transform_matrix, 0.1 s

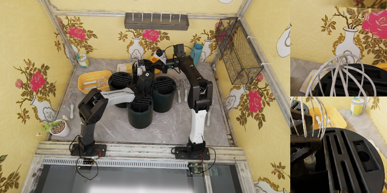R 485 -64 223, 15 91 -38, 99 -14 4, 1. L 451 24 243, 97 24 -8, 25 -97 0, 47. Camera -199 -27 941, 53 1 -85, 3 -100 1
right matrix: 0.015 0.989 0.147 0.485 0.385 -0.141 0.912 -0.064 0.923 0.043 -0.383 0.223; gripper: 0.001
left matrix: 0.077 0.246 0.966 0.451 0.020 -0.969 0.245 0.024 0.997 0.001 -0.080 0.243; gripper: 0.047

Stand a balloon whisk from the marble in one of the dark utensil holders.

right matrix: 0.095 0.985 0.146 0.481 0.448 -0.174 0.877 -0.067 0.889 -0.018 -0.457 0.194; gripper: 0.000
left matrix: 0.068 0.262 0.963 0.449 0.035 -0.965 0.260 0.024 0.997 0.016 -0.074 0.239; gripper: 0.062
